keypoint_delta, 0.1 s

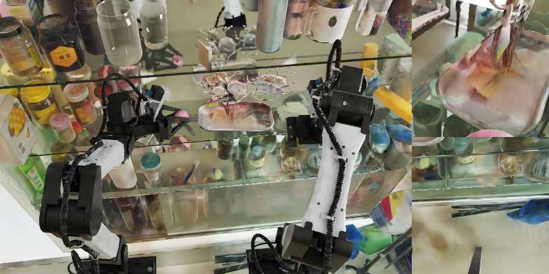R 244 654 523, -5 88 48, 100 2 6, 94. L -75 732 659, 87 17 46, 48 -14 -86, 43. Camera 1058, 0 78 62, 100 1 0

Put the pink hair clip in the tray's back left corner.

L490490507495499510505491494
